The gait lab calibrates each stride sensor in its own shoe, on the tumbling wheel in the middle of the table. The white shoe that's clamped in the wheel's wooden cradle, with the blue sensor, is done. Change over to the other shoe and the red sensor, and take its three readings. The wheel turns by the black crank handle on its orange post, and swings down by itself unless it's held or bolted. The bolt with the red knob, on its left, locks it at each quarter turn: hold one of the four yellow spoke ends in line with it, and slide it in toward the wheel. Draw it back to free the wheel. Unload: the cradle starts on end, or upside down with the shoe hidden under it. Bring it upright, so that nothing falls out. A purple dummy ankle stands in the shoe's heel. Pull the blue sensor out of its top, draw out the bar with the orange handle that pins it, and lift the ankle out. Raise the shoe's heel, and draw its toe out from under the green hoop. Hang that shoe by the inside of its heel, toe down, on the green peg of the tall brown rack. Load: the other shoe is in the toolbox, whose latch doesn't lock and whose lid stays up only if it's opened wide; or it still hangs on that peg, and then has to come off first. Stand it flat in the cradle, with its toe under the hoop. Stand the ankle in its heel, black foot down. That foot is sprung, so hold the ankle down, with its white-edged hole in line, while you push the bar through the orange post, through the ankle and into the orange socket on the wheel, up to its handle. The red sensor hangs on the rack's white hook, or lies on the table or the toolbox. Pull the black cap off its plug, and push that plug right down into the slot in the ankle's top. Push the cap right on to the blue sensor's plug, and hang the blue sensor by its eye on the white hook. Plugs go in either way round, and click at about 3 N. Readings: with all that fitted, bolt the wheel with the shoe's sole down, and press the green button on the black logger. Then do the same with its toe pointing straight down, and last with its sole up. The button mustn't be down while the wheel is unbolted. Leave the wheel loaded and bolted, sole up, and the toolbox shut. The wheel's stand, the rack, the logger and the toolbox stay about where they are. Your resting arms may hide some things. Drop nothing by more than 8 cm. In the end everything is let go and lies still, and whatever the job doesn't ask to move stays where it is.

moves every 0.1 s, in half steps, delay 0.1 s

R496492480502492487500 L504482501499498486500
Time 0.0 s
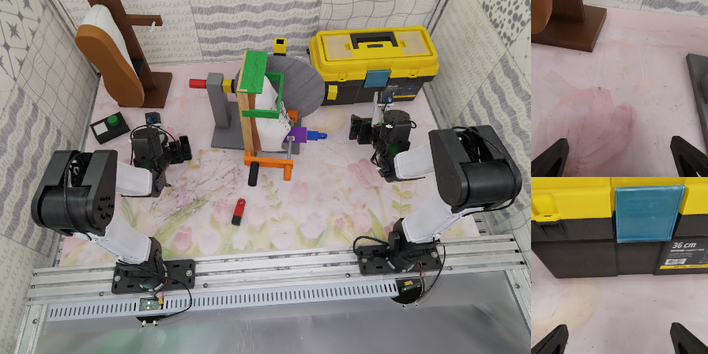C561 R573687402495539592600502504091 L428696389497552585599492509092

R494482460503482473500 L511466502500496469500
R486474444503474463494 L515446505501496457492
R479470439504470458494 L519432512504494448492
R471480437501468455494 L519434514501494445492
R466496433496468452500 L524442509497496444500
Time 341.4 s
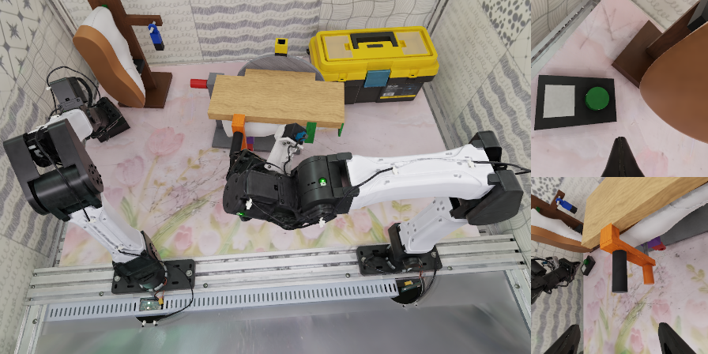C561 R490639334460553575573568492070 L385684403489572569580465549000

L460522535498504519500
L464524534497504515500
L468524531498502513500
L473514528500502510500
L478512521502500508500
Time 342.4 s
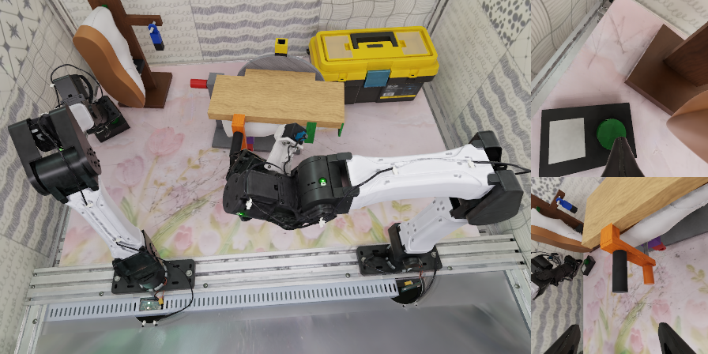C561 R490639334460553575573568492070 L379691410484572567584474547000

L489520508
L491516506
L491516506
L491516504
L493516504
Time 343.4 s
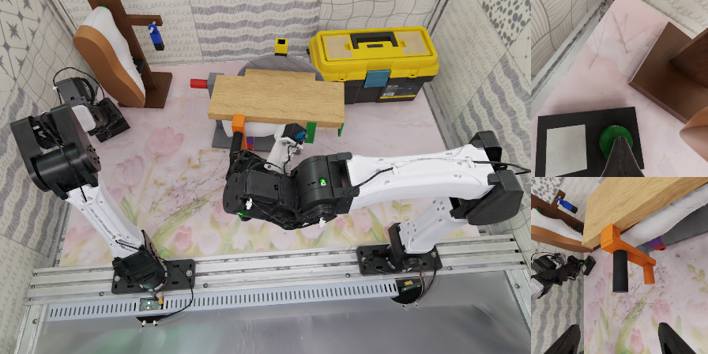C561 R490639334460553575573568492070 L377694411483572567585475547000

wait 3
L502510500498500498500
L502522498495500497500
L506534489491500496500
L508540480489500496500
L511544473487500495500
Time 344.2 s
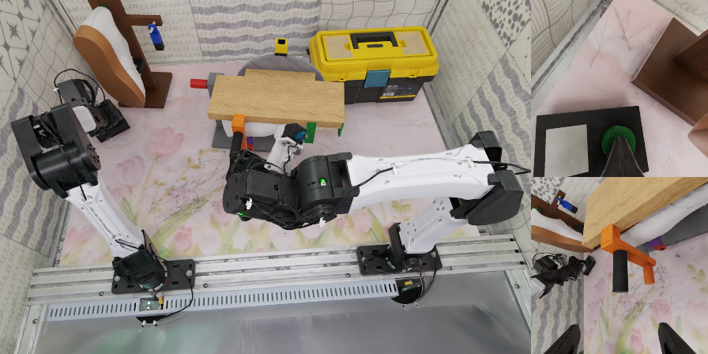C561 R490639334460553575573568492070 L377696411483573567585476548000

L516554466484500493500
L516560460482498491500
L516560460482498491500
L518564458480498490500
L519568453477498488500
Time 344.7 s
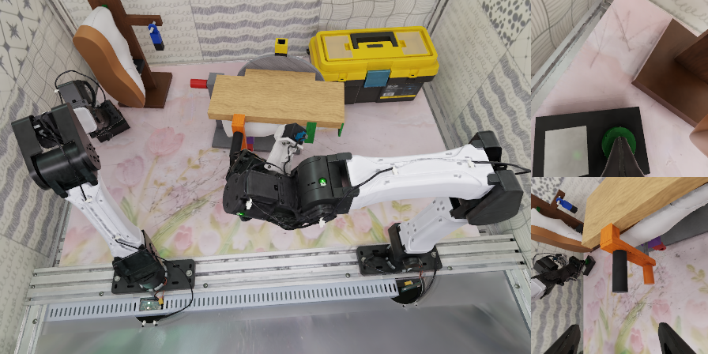C561 R490639334460553575573568492070 L377696411483572568585476547000

L521570451475498489500
L522574447473498487500
L523578444471498488500
L523580442471498488500
L523580442471498488500
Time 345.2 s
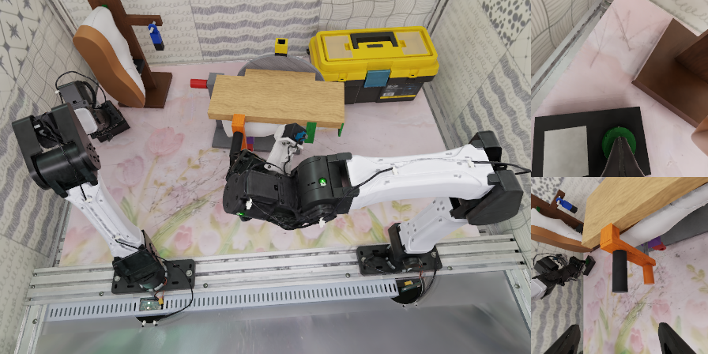C561 R490639334460553575573568492070 L377696411483571568585476547000

L523580442471498486500
L525580442471498486500
L525580442471498486500
L525580442471498486500
L525580442471498486500
L525580442471498486500
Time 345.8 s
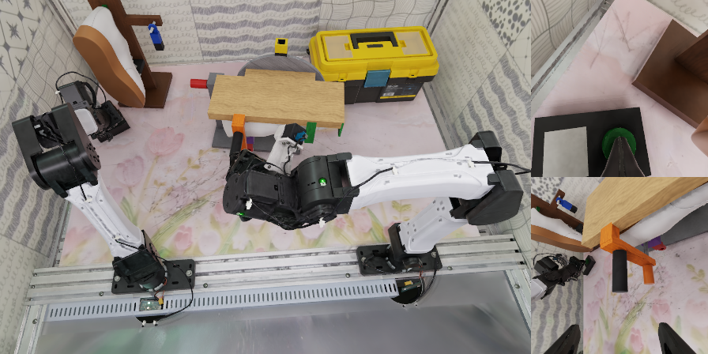C561 R490639334460553575573568492070 L377696411483571568585476547000

L525580442469498486500
L519554453477498488500
L515528464484500493500
L509504476491500496500
L505480487500500500500
L510440469
L515406452
L519380435
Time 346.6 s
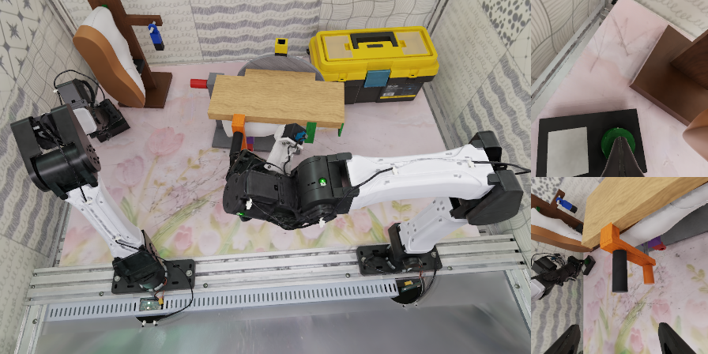C561 R490639334460553575573568492070 L377692411482570569585476547000

L522368428
L521416443493500495500
L517460462491502496500
L516500476491502494500
L514510481491502494500
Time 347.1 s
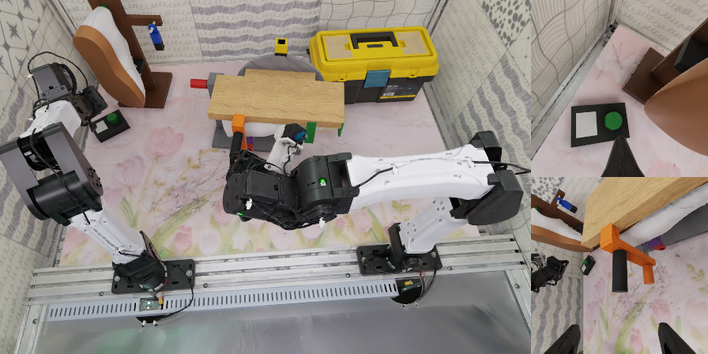C561 R490639334460553575573568492070 L378673403480568570585476547000

L511504485495502495500
L512502487495502497500
L508498490
L507494494
L505490497
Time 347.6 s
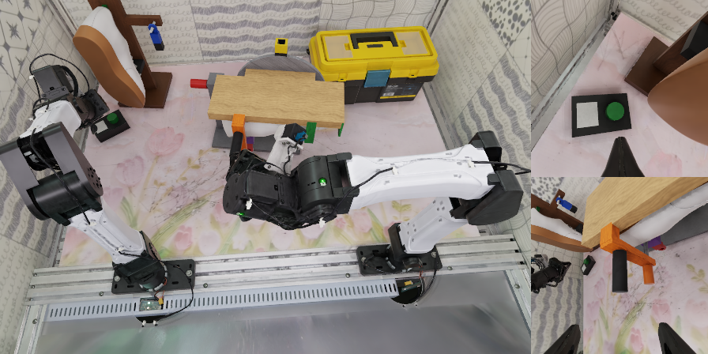C561 R490639334460553575573568492070 L379675401481572567585477548000

L504490499
L504490499
L502496502
hold
hold
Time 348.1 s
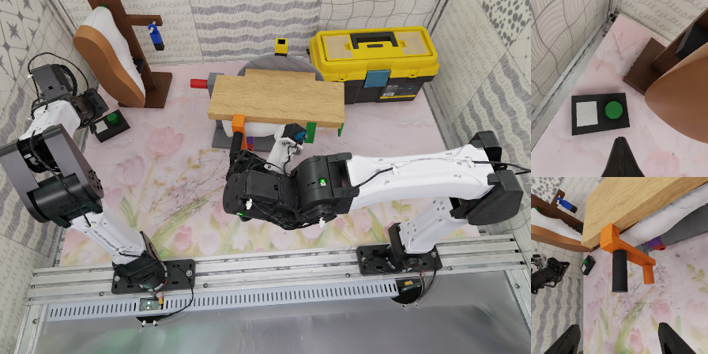C561 R490639334460553575573568492070 L379673401482571568585477547000

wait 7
L500502500500500500540
L500502500500500500540
L500502502500500500540
L500502502500500500531
L500500502500500500523
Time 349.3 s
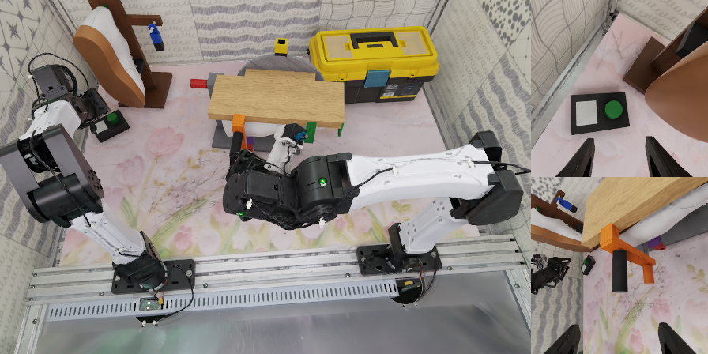C561 R490639334460553575573568492070 L380674401482571568585476547054

L500500502500500500508
hold
hold
hold
hold
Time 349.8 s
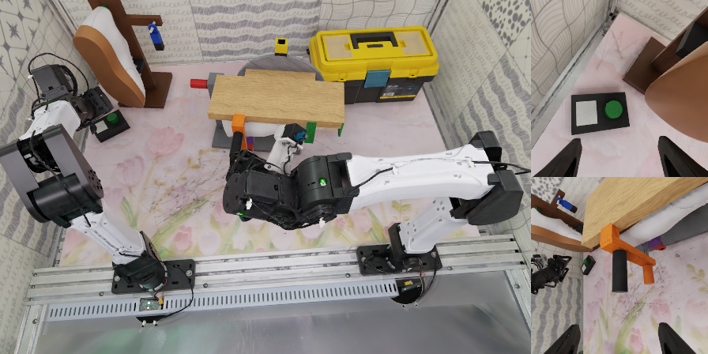C561 R490639334460553575573568492070 L380674401482571568585476547069

hold
hold
hold
hold
hold
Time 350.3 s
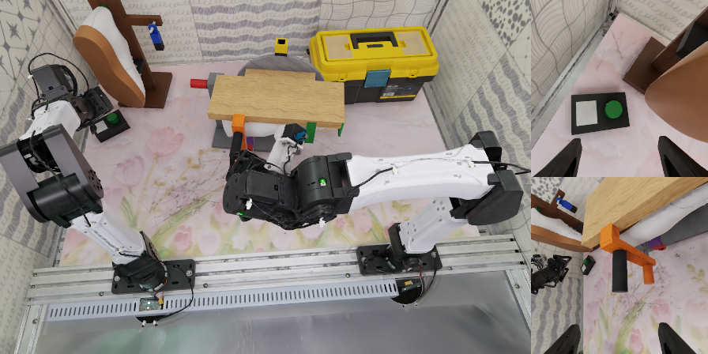C561 R490639334460553575573568492070 L380674401482571568585476547069

hold
hold
hold
hold
hold
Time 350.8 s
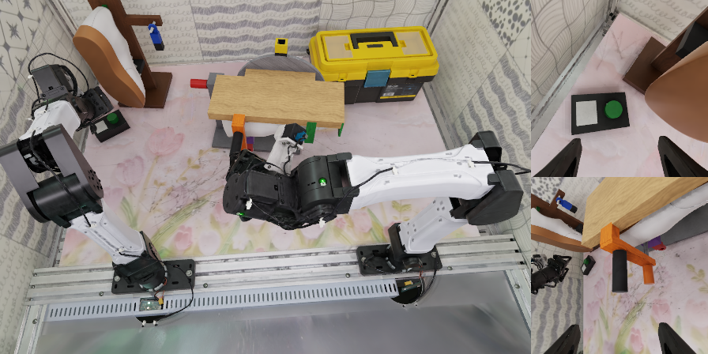C561 R490639334460553575573568492070 L380674401482571568585476547069

done
